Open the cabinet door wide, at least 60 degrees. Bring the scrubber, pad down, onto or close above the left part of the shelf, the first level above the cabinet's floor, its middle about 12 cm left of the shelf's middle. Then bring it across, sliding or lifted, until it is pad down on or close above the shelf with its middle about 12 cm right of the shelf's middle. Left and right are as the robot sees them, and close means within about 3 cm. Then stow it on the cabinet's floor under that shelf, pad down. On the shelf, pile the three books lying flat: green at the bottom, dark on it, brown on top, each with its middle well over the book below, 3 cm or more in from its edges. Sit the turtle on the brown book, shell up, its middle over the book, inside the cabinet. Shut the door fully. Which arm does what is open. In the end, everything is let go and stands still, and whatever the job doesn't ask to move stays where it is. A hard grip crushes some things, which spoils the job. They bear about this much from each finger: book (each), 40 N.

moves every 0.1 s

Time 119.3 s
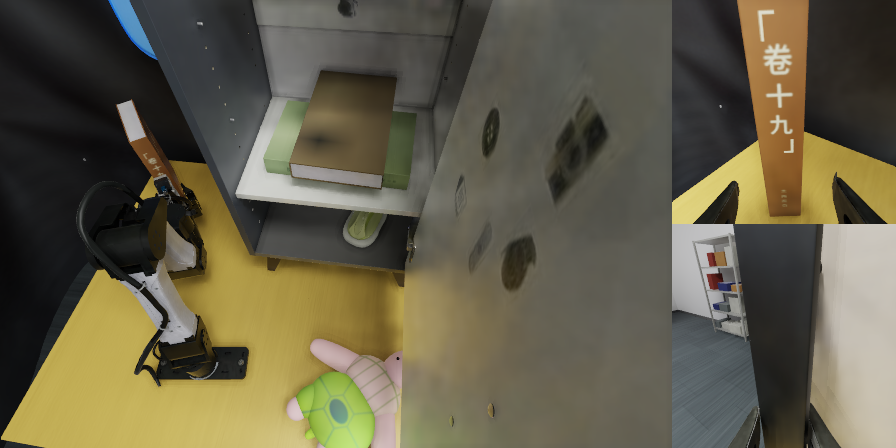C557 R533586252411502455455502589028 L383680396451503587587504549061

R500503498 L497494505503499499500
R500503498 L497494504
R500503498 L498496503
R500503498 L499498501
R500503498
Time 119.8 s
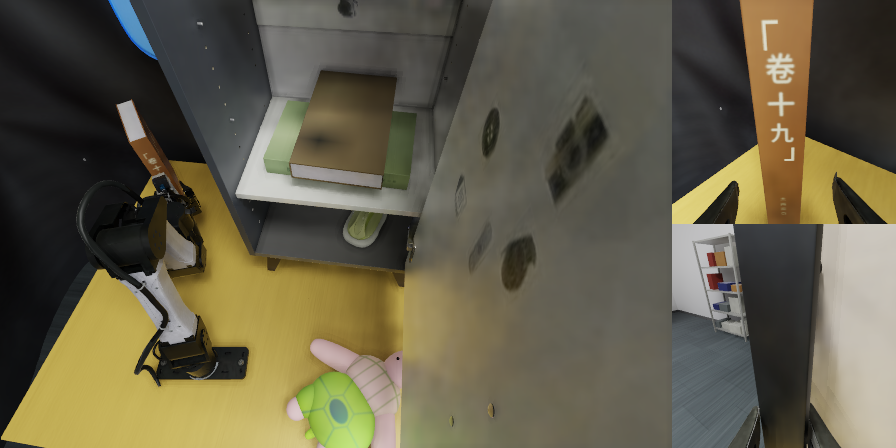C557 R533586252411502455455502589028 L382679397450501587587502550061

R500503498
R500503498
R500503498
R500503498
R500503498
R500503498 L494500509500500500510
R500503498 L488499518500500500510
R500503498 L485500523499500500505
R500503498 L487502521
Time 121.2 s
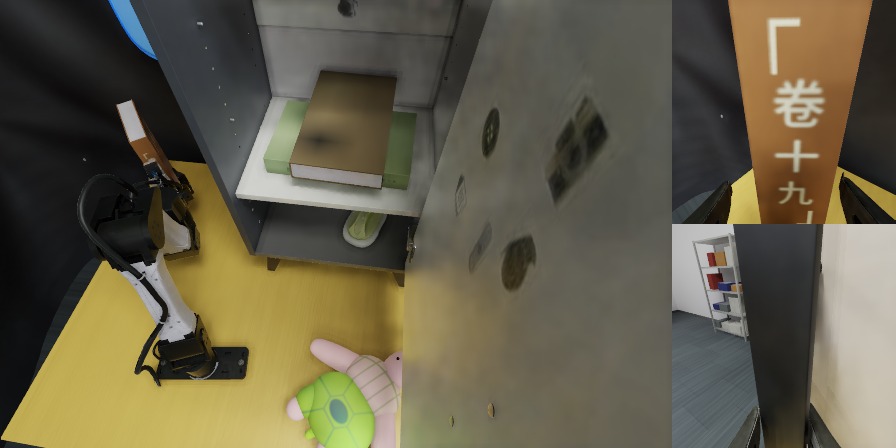C557 R533586252411502455455502589028 L374677407448500585585501552071

R500503498 L499503510
R500503498 L500504508
R500503498 L499504508
R500503498 L498504508
R500503498 L499503507
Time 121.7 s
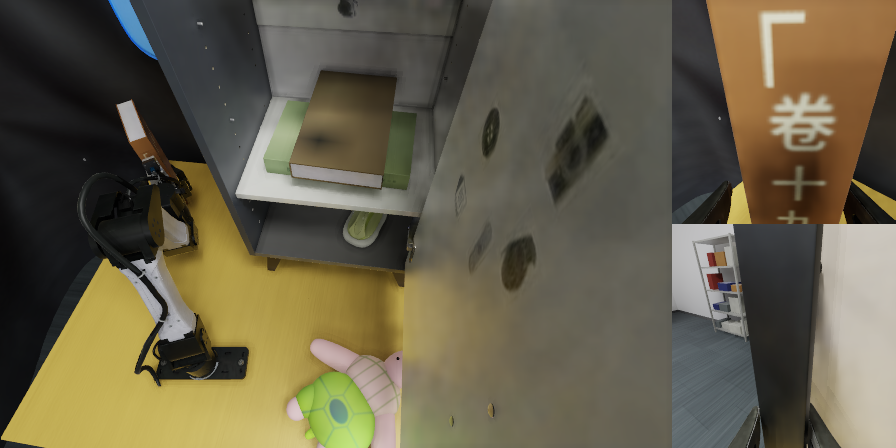C557 R533586252411502455455502589028 L372677410448500585585501552071

R500503498 L501504505
R500503498 L503504504
R500503498 L503504503
R500503498 L503504502
R500503498 L503504502
R500503498 L503504502
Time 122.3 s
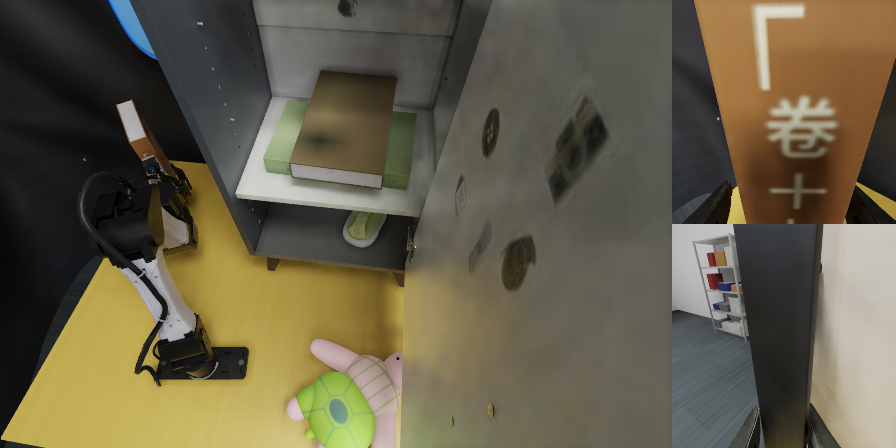C557 R533586252411502455455502589028 L372678410449500586586501551071

R500503498 L502503502
R500503498 L501502501
R500503498
R500503498
R500503498
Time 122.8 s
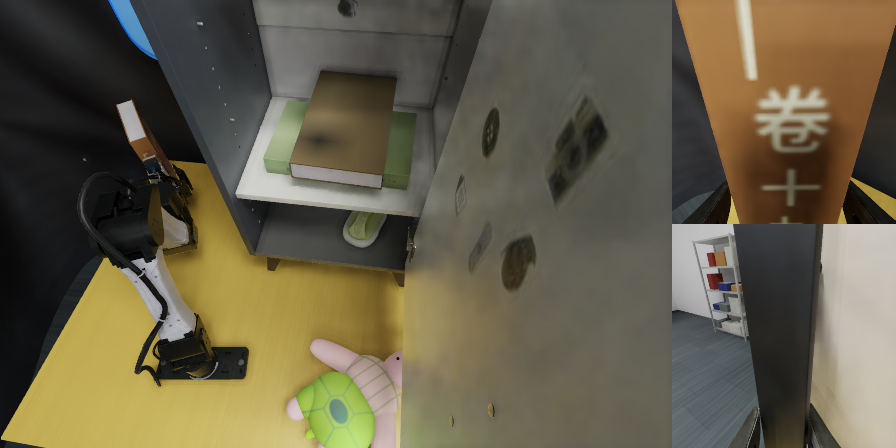C557 R533586252411502455455502589028 L373678411450501587587502550071

R500503498 L500500500500499500494
R500503498 L500500500500499500494
R500503498 L500500500500499500489
R500503498 L500500500500499500489
R500503498 L500500500500499500489
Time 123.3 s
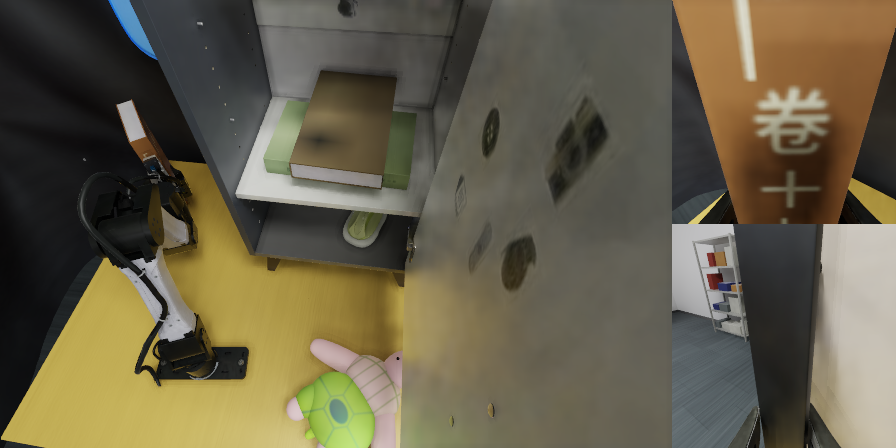C557 R533586252411502455455502589028 L373678411450501587587502550055

R500503498 L500500500500500500489
R500503498 L501500500500500500489
R500503498 L501500500500500500489
R500503498 L500500500500500500489
R500503498 L500500500500500500489
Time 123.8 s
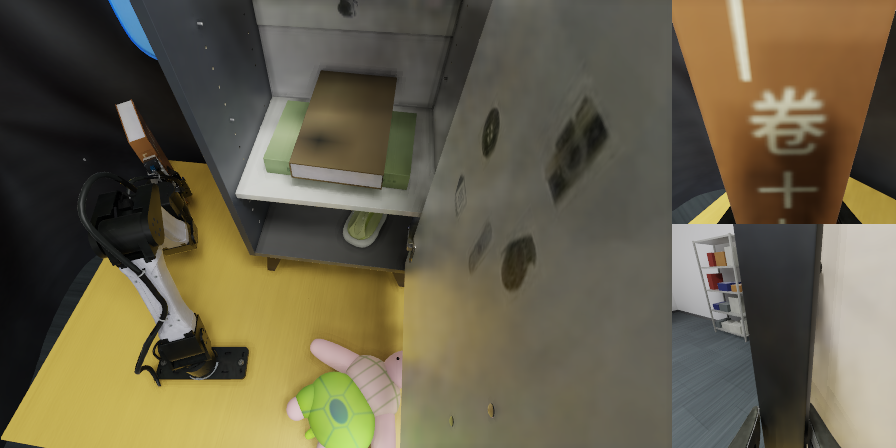C557 R533586252411502455455502589028 L373678411450501587587502550041

R501503498 L500500500500500500494
R500503498 L500500500500500500494
R500503498 L500500500500500500494
R500503498 L500500500500500500504
R500503498 L500500500
R500503498
R500503498
R500503498
R500503498
R500503498
R500503498 L502476495502500501500
R500503498 L505451490505500501500
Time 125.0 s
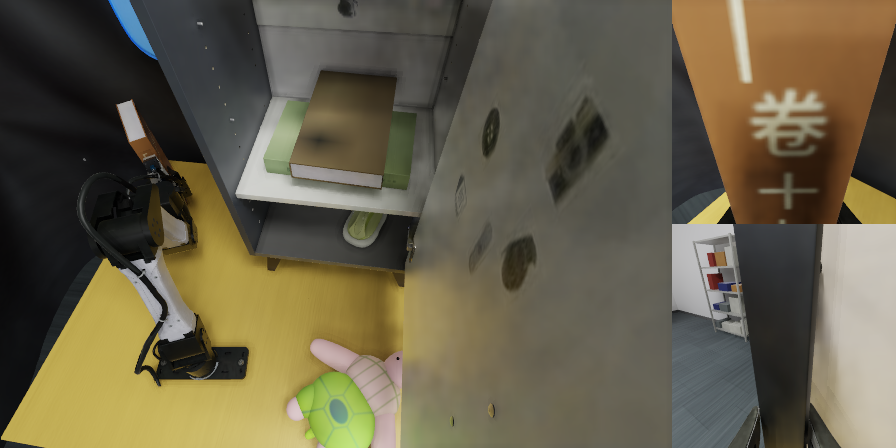C557 R533586252411502455455502589028 L373678411450503587587502550041

R500503498 L513430481506502502500
R500503498 L519415472509504502500
R500503498 L516430477510503503500
R500503498 L524436474509506502500
R500503498 L532447469504507501500
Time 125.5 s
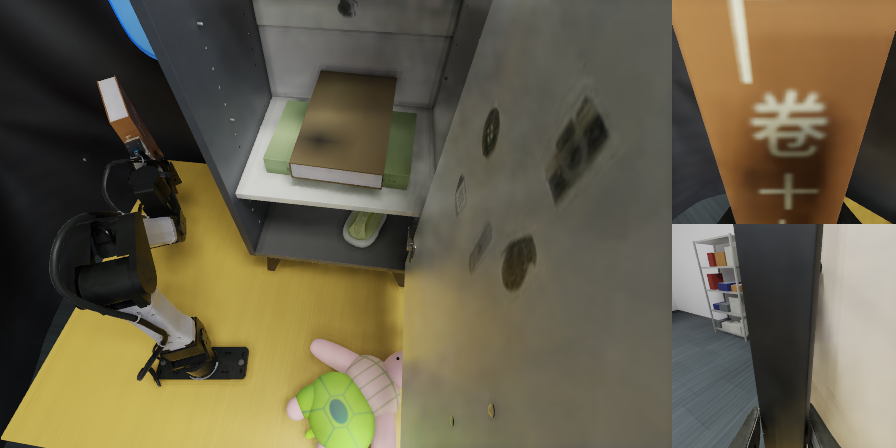C557 R533586252411502455455502589028 L377657403451503587587502549041

R500503498 L539441459504509502500
R500503498 L530443470509508503500
R500503498 L529445467509508503500
R500503498 L533457462504510502500
R500503498 L542450454504512502500
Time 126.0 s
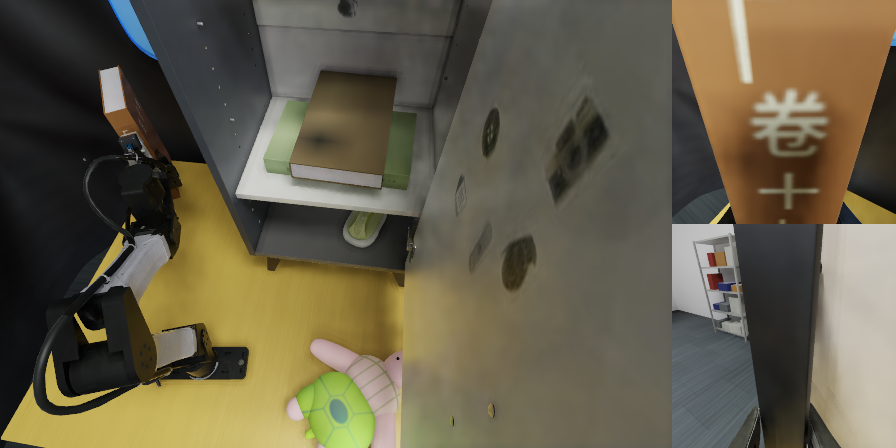C557 R533586252411502455455502589028 L389641389459505591591502541041

R500503498 L544439448509513503500
R500503498 L542439447509513503500
R500503498 L535445454509512503500
R500503498 L529446460510511502500
R500503498 L525448463510510502500
